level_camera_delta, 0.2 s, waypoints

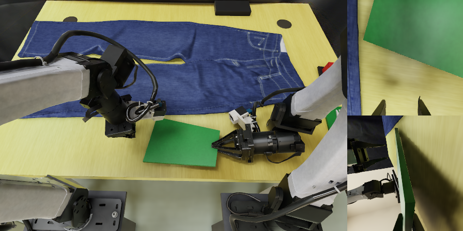R 114 523 220, -96 27 4, 27 96 -8, 10. L -116 510 266, 19 98 5, 14 3 -99, 35. Camera 558, 0 86 52, 100 0 0

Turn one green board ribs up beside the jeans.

R500500500500500500490 L495502499499499501499
